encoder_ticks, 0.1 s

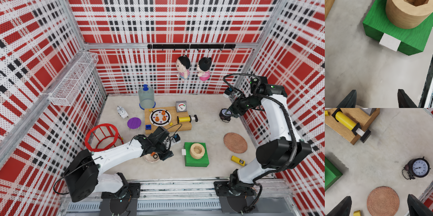R joints -11 91 102 -81 -21 -52, 342 -309 270, 39 28 -88, 69 -73 7, 75. L joints -50 73 44 -28 12 13, 176 37 103, 17 -55 -82, -92 -38 6, 56. Camera -140 91 837, 66 -2 -75, -2 -100 1
1921,3080,3214,1132,1810,1461,75,1475,2878,2553,1727,2184,2192,56

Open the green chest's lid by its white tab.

1917,3079,3211,1140,1820,1473,76,1527,2927,2538,1821,2343,2354,56
